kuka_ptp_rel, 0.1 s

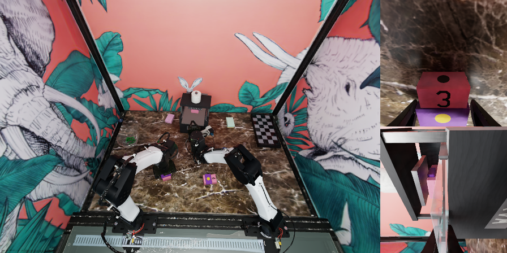R joints 45 133 83 49 37 92, 510 44 151, 99 10 -1, -1 0 -100, 8. L joints -26 94 54 -49 0 -47, 239 188 18, 0 0 -100, 36 -93 0, 69. Camera -115 53 863, 64 1 -77, 2 -100 1

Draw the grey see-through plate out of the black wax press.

R: PTP_REL {A1 0.09, A2 -0.08, A3 -0.27, A4 1.02, A5 0.21, A6 -0.87}
R: GRIP(0.0)
L: PTP_REL {A1 0.02, A2 -1.53, A3 3.12, A4 -4.79, A5 -0.19, A6 0.32}
L: GRIP(69.8)
